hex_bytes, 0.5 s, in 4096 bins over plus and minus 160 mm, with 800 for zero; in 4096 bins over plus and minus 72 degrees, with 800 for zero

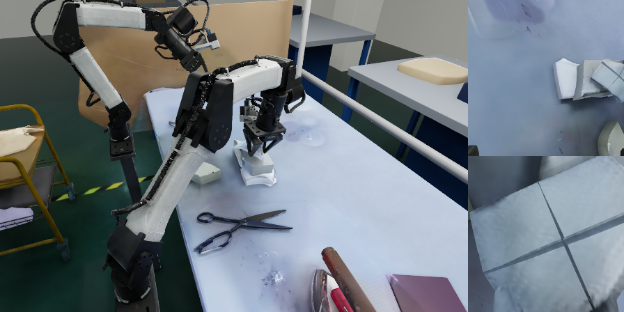R 67 475 679, -19 98 8, 85 13 51, 45. L -90 354 938, 69 67 -27, 4 -41 -91, 94. Camera 570, 0 59 81, 100 0 0

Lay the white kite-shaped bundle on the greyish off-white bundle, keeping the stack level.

8038007F9800800800928800800800800800800000
